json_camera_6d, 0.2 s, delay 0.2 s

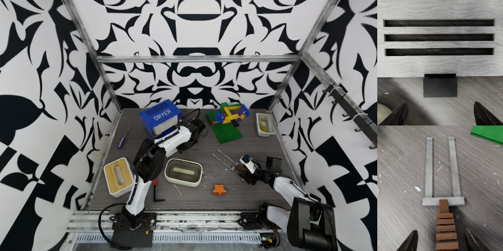R 303 253 891, -50 5 86, 70 -56 44, 59. L -25 125 954, -19 39 90, 79 -48 37, 78. Camera 894, 0 -62 -78
{"right": {"position": [0.303, 0.253, 0.891], "rotation": [-0.505, -0.828, -0.245, 0.701, -0.558, 0.444], "gripper": 0.059}, "left": {"position": [-0.025, 0.125, 0.954], "rotation": [-0.582, -0.783, 0.219, 0.792, -0.484, 0.372], "gripper": 0.078}}

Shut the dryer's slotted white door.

{"right": {"position": [0.303, 0.253, 0.890], "rotation": [-0.499, -0.833, -0.238, 0.704, -0.550, 0.449], "gripper": 0.059}, "left": {"position": [-0.024, 0.127, 0.953], "rotation": [-0.580, -0.785, 0.219, 0.793, -0.483, 0.371], "gripper": 0.078}}
